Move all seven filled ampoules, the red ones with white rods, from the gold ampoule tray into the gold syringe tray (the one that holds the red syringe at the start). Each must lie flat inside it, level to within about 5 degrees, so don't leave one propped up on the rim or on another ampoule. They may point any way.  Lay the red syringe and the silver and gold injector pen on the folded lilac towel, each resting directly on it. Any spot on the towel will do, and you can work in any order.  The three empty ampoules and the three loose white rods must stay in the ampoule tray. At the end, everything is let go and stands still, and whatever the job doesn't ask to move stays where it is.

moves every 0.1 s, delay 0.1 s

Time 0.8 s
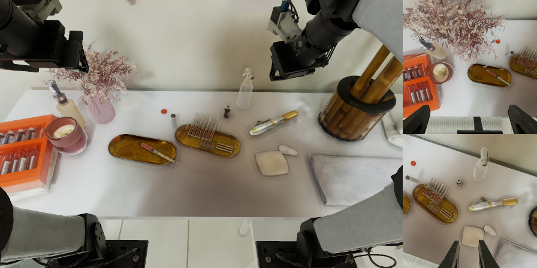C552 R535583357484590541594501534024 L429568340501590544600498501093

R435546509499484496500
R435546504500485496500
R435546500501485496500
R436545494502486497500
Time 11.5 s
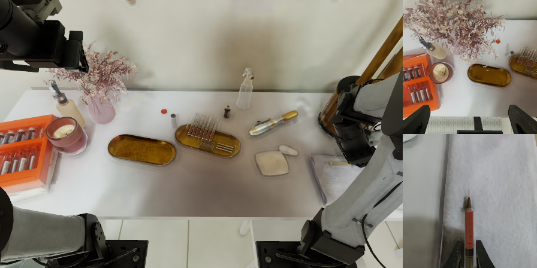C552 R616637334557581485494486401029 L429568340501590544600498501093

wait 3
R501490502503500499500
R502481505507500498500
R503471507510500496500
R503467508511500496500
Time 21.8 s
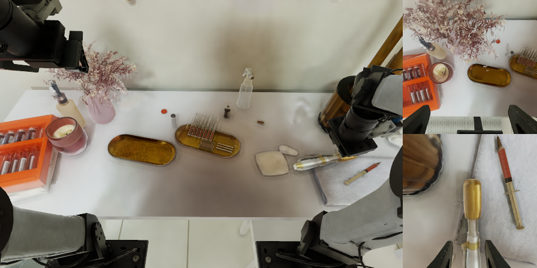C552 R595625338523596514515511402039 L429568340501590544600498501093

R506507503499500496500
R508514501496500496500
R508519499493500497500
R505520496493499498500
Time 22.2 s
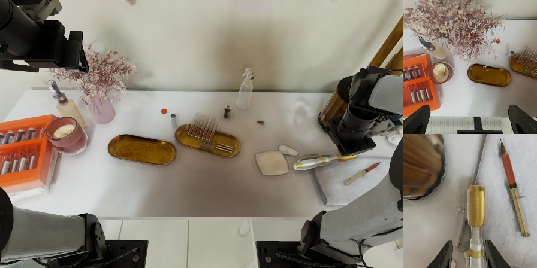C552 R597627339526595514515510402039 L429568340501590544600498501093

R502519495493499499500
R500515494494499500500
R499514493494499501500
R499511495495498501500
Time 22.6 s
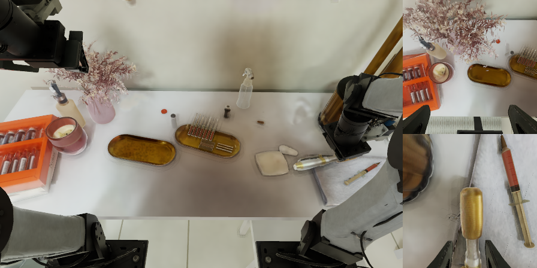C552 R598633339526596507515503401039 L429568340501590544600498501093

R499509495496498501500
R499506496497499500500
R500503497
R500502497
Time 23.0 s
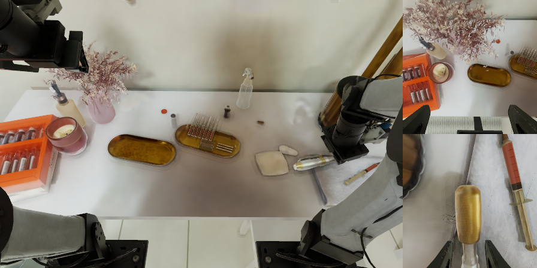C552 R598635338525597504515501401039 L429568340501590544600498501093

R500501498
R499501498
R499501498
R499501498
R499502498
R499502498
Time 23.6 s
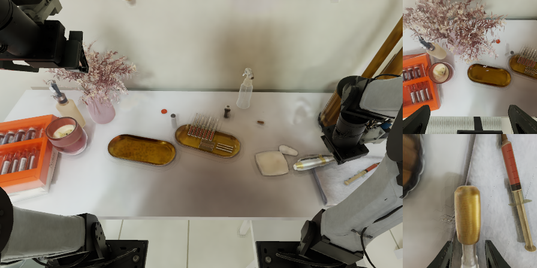C552 R598635338526597504515500401039 L429568340501590544600498501093

R499501498
hold
hold
hold
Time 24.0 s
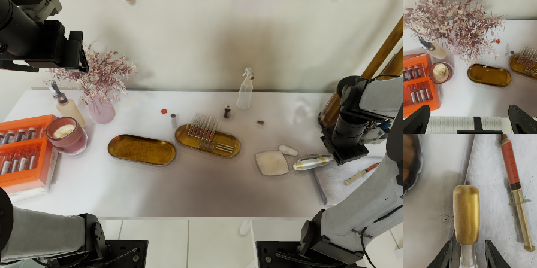C552 R598635338526597504515500401039 L429568340501590544600498501093

R500500500500499500460
R500500500500500500460
R500500499500500500477
R500500500500500500477
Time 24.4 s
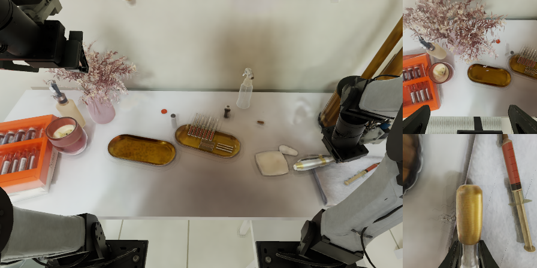C552 R598636338526597504516499401024 L429568340501590544600498501093

R500500500500500500477
R504490501503500497490
R509480502505501493490
R510469504508501491490
R511460508512501490490
R526463507511502492490
R541470504507503494490
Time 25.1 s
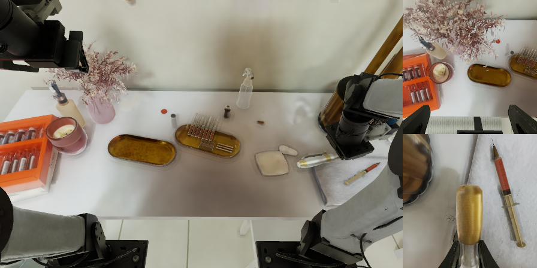C552 R600628338532594510516505401024 L429568340501590544600498501093

R565480500503504497490
R582482501501503499490
R588487497
R587489494502496500490
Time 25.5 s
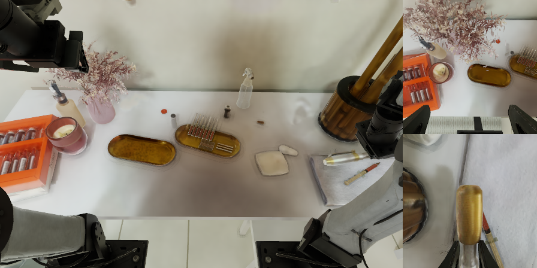C552 R624626334534594505507502400024 L429568340501590544600498501093

R584484489504494498490
R582479485505494496490
R565486481504495497490
R550495479503496498490
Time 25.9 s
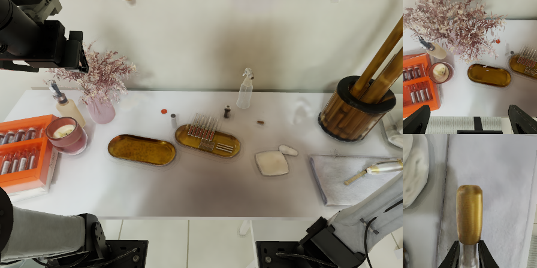C552 R649625325534594504506502400024 L429568340501590544600498501093

R524508485501496502490
R510513493501496504490
R504511501502497503490
R503511504502498503490
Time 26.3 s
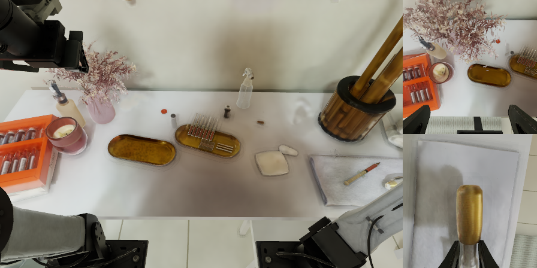C552 R653630318530595501507499400024 L429568340501590544600498501093

R503510504502499503490
R503509504502499503490
R504503504503500501490
R505500505504500500490
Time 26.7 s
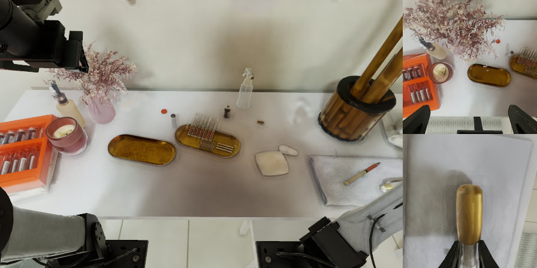C552 R652634318527596500509498400024 L429568340501590544600498501093

R505500505504500500490
R504500505504500500490
R504500505503500500490
R504499505503500500490
R505499504503500500490
R504499504503500500490
R504498504
R504497503
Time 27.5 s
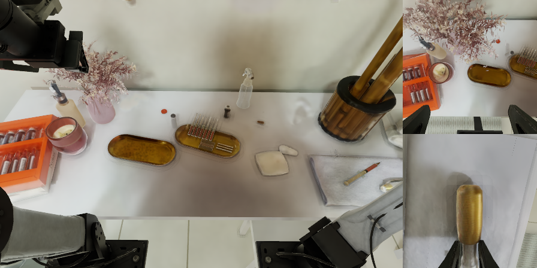C552 R652635319526597502510499400024 L429568340501590544600498501093

R503498502
R502498501
R502498500
R502498500
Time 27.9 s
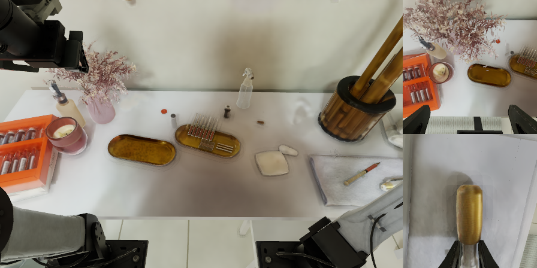C552 R653634320526597503510500401024 L429568340501590544600498501093

R502498499
R501498499
R501499499
hold
R500499499500501500514
R500499499500501500511
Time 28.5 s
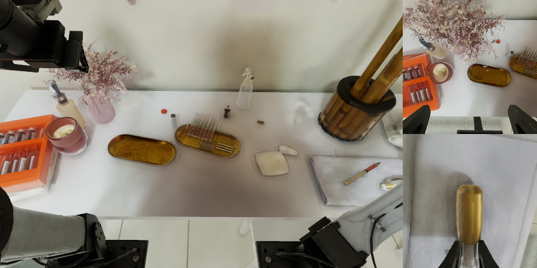C552 R653634320526597503510501401024 L429568340501590544600498501093

R500499499500501500509
hold
hold
hold
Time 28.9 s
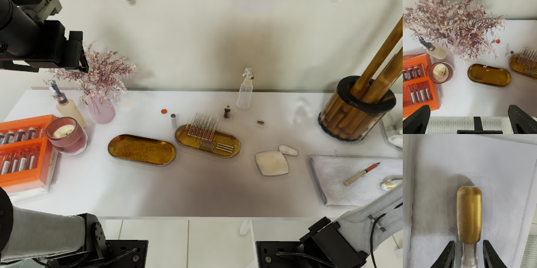C552 R654634320527596504509501400034 L429568340501590544600498501093

R501488500501500497500
R503476501503500494500
R505462502505500491500
R506450503506500488500
R491450509505499488500
R475457514503499490500
R449472520498498493500
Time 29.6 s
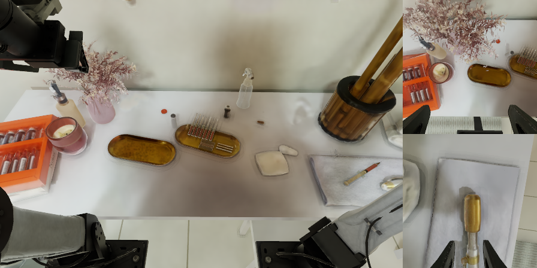C552 R654619322538592509509506401034 L429568340501590544600498501093

R429486527495497496500
R421498527492495496500
R423502524492495495500
R426506522492493494500
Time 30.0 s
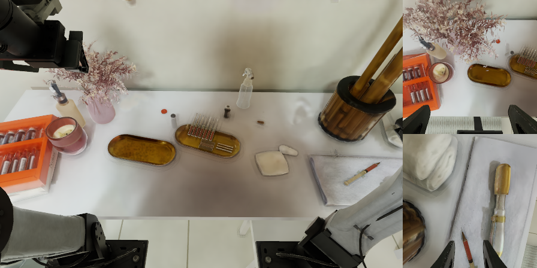C552 R632617334540591509519502402034 L429568340501590544600498501093

R429508523492491492500
R431509524493488491500
R432510524494487490500
R433510525495485490500
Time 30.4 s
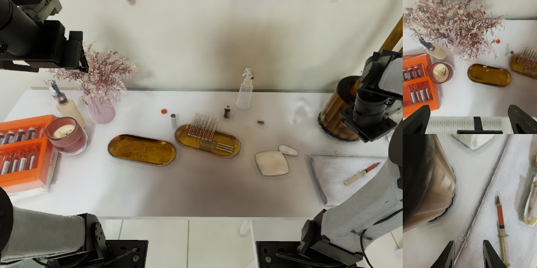C552 R604620348543589511538493408034 L429568340501590544600498501093

R434511526496484490500
R434513526498483490500
R434511528500482489500
R433505528504482489500
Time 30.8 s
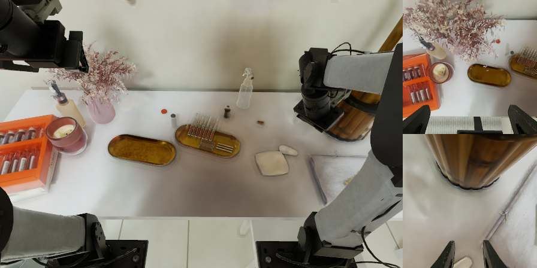C552 R582623358546587519555489417034 L429568340501590544600498501093

R432500530506482490500
R431493530510483491500
R430490529511483492500
R428490523512484493500
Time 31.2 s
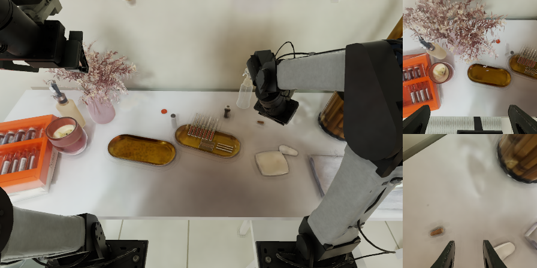C552 R553623370545581539574491433034 L429568340501590544600498501093

R427490519512484494500
R427492512512485495500
R428493508512485495500
R438502500508487495500
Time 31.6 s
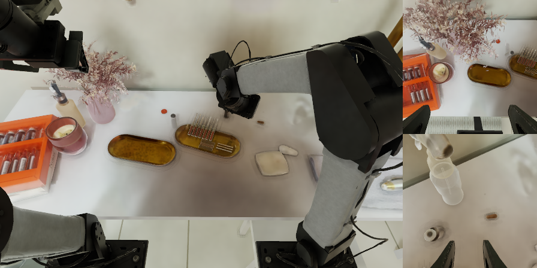C552 R526621375536573558586498449034 L429568340501590544600498501093

R447510493505489493500
R470519488501493492500
R487523487499496491500
R500520491499499493500
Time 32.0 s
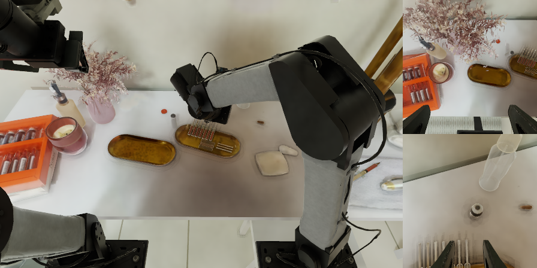C552 R511626373532571563591495459034 L429568340501590544600498501093

R504520493499500493500
R505516492499500494500
R505513491499500494500
R504509492499500495500
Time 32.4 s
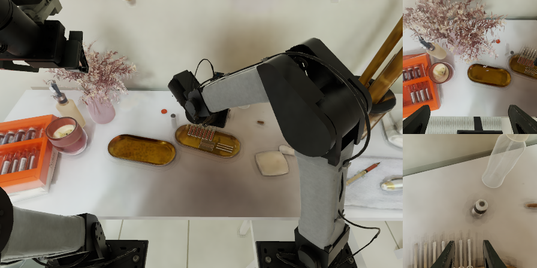C552 R511629373533571563591494459034 L429568340501590544600498501093

R504507492499500495500
R504507492499500495500
R503507492499499495500
R504507493499499496500
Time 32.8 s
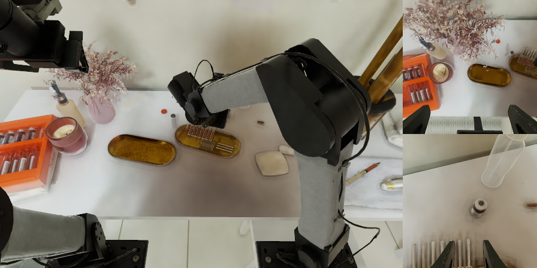C552 R511629372534570563591492459034 L429568340501590544600498501093

R503505496499500497500
R502502499
hold
hold
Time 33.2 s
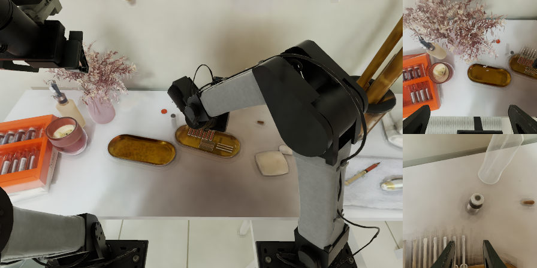C552 R512631371536570562591490459034 L429568340501590544600498501093

hold
R497502500500499501475
R495504501500499503475
R495508501499500503489
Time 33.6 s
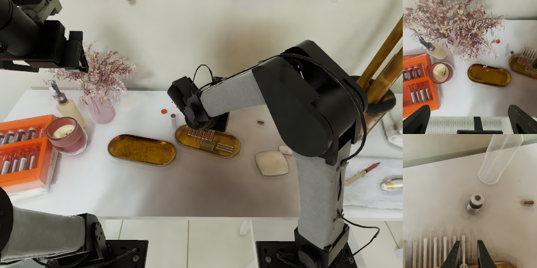C552 R512631372535569563591491459009 L429568340501590544600498501093

R496512500498500502500
R496514499497500502500
R496513499497500502500
R496510500498500502500
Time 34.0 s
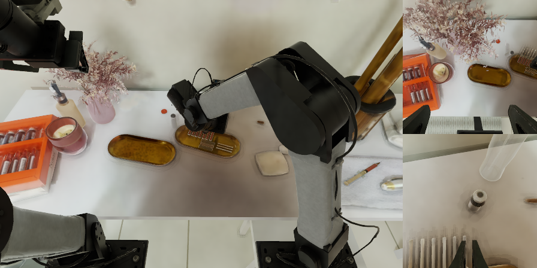C552 R512634371537570561591488459009 L429568340501590544600498501093

R496508500
R496505500499499503500
R495502501499499503500
R496502500499499503500
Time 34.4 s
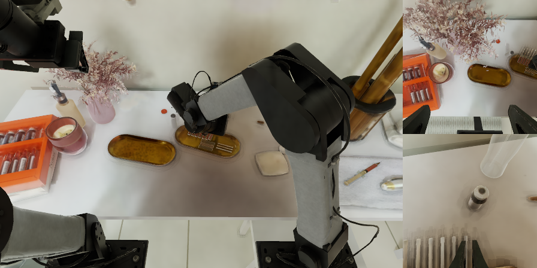C552 R512636371537570561590488459009 L429568340501590544600498501093

R496503500
R497503499
R498502499
R499502499
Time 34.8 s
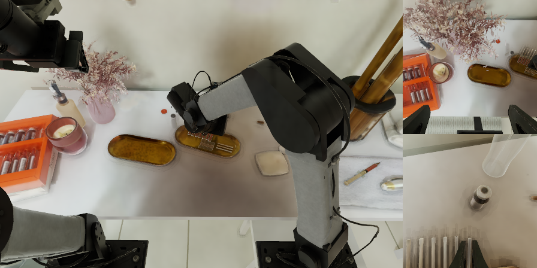C552 R511636371535571561591489460009 L429568340501590544600498501093

hold
hold
hold
hold
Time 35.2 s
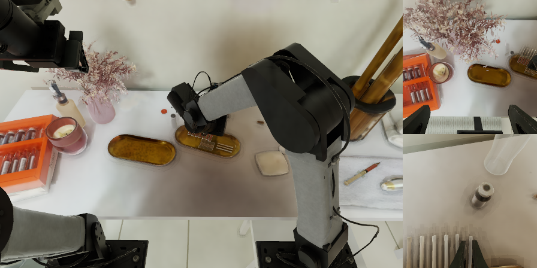C552 R511637371534572560591490460009 L429568340501590544600498501093

R501499501500501500490
R501499501500501500490
hold
hold
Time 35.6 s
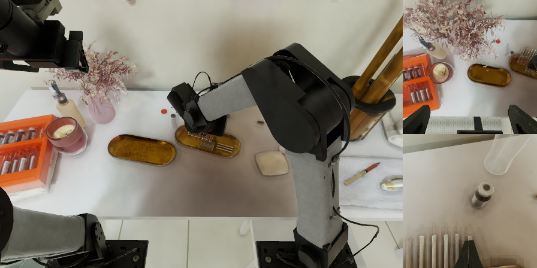C552 R511637371534572560591490460003 L429568340501590544600498501093

hold
R499488503503500502498
R497478505505500504498
R495467506507500506498
R494456507509500508498
R478458501506490505498
R463466494502480501498
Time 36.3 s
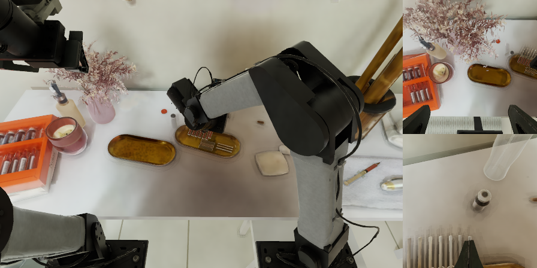C552 R510630372531570564592496460003 L429568340501590544600498501093

R440483481496464493498
R424492472492452488498
R418497464491445485498
R418500460491443483498
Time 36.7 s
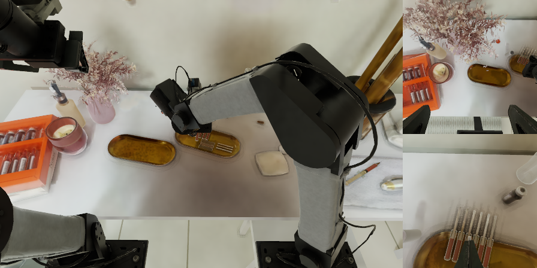C552 R490630363511574567599485499003 L429568340501590544600498501093

R419501458494441483498
R418504456496440484498
R418506455500439484498
R417504455503439485498
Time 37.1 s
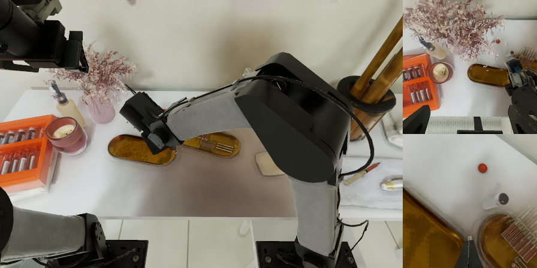C552 R466632348485578560580473554003 L429568340501590544600498501092

R415492469511442491498
R413481482516445496498
R429481500519456498498
R444487511519464499498
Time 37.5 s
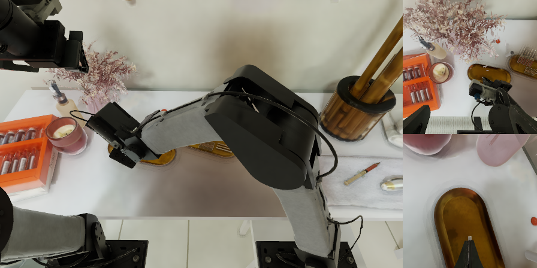C552 R441629341458572555542461582003 L429568340501590544600498501092

R471505507513476496498
R490520500506483492498
R499522499502490493498
R501520500501493495498
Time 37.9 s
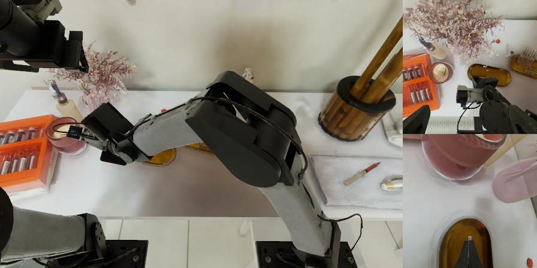C552 R435633341451569553524452584003 L429568340501590544600498501092

R501517500500496496498
R502517499499497496498
R502516499499497497498
R502514499499497497498
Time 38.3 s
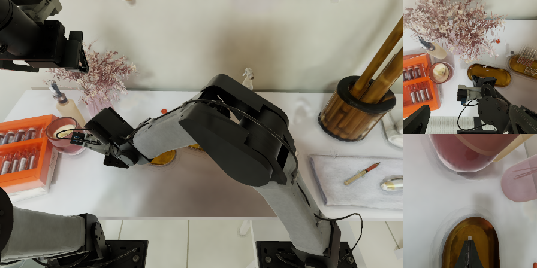C552 R436638341452571552521452585002 L429568340501590544600498501092

R501510499499497498498
R500507500499497499498
R500506500
R500505500
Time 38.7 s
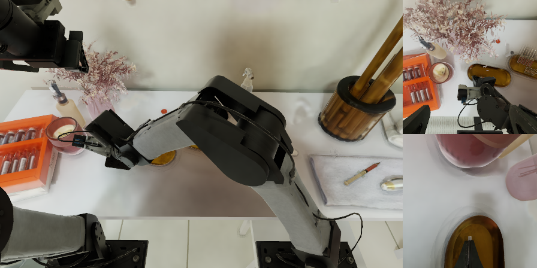C552 R436639341453571552520452585002 L429568340501590544600498501092

R501505500
R501505500
R501505500
R500504500
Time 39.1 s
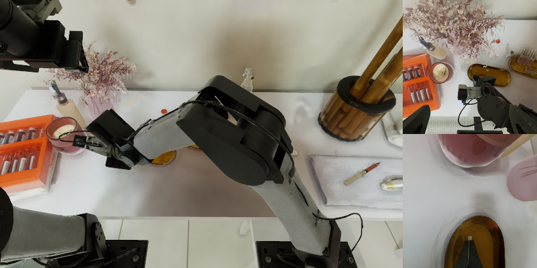C552 R436639341452572551519452586002 L429568340501590544600498501092

R500503499
hold
hold
hold
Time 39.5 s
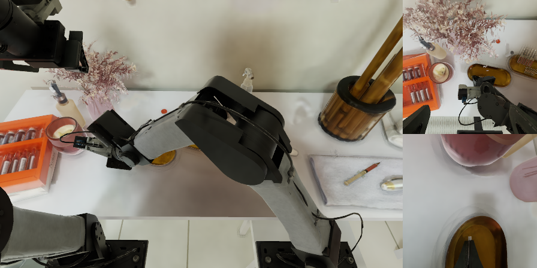C552 R436640341452572550518452586002 L429568340501590544600498501092

R501500500500501500514
R500499500500501500507
hold
hold
